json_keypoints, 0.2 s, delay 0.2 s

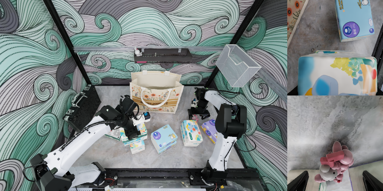R 357 -336 46, -19 -1 -98, -1 -100 1, 94. L 208 94 201, 14 -41 -90, -94 -33 0, 81. Camera -58 59 802, 65 0 -76, 0 -100 0
{"right": {"points": [380.7, -335.4, 163.5, 357.6, -279.3, 45.4, 356.9, -392.9, 46.2]}, "left": {"points": [191.1, 143.4, 309.3, 159.8, 77.7, 201.3, 255.2, 110.8, 200.8]}}

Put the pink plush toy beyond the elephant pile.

{"right": {"points": [382.4, -335.4, 139.5, 365.1, -299.6, 20.5, 364.7, -372.9, 21.0]}, "left": {"points": [190.8, 143.2, 310.8, 154.8, 74.6, 202.9, 262.3, 111.8, 203.3]}}
